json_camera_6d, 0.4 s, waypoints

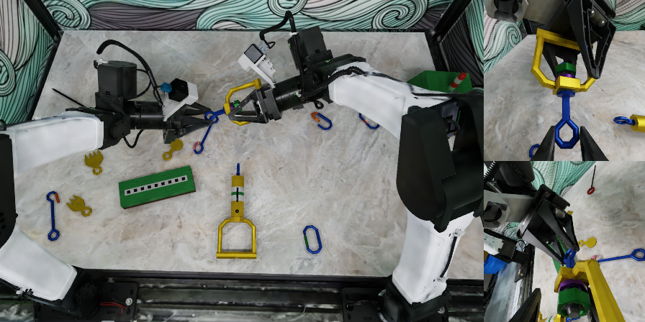R -8 -103 652, -92 29 27, 16 -36 92, 44. L -79 -97 671, 93 -4 38, 17 93 -32, 24. Camera 698, -2 -42 -91
{"right": {"position": [-0.008, -0.103, 0.652], "rotation": [-0.364, -0.887, -0.284, 0.159, -0.360, 0.919], "gripper": 0.044}, "left": {"position": [-0.079, -0.097, 0.671], "rotation": [0.339, -0.358, -0.870, 0.166, 0.933, -0.319], "gripper": 0.024}}

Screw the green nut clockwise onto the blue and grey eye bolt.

{"right": {"position": [-0.002, -0.109, 0.653], "rotation": [-0.355, -0.209, -0.911, -0.183, -0.940, 0.287], "gripper": 0.044}, "left": {"position": [-0.082, -0.091, 0.671], "rotation": [0.327, -0.378, -0.866, 0.159, 0.926, -0.344], "gripper": 0.000}}
